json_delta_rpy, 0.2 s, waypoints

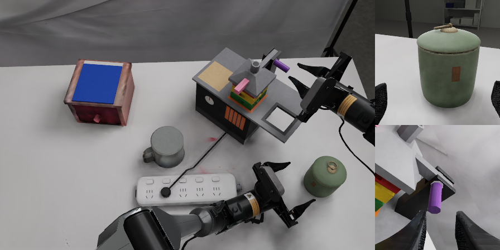R 496 -252 244, 82 52 -25, 52 -47 72, 29. L 302 -265 56, 40 -91 -15, -92 -40 0, 100. Camera 8 6 847, 51 -1 -86, -2 -100 0

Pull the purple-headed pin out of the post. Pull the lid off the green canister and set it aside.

{"right": {"position": {"x": 0.0, "y": -0.1, "z": 0.0}, "rotation": {"roll": 0.0, "pitch": 0.0, "yaw": -0.1}, "grip": 0.28}, "left": {"position": {"x": -2.4, "y": -10.0, "z": -2.5}, "rotation": {"roll": -0.4, "pitch": -0.2, "yaw": -1.2}}}
